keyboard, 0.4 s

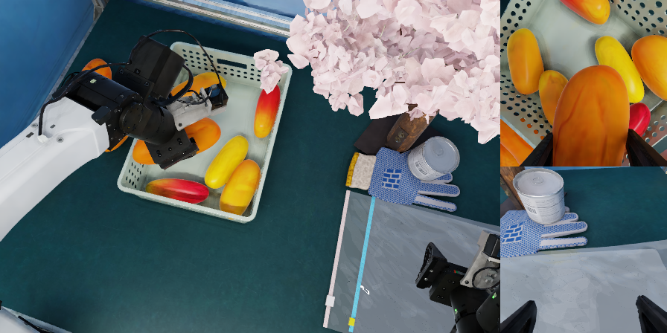R 365 703 102, 24 59 77, 95 1 -31, 92. L -122 631 304, 20 94 28, 45 16 -88, 66. Camera 762, 0 93 36, 100 0 0

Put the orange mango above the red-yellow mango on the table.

L> d1 x40
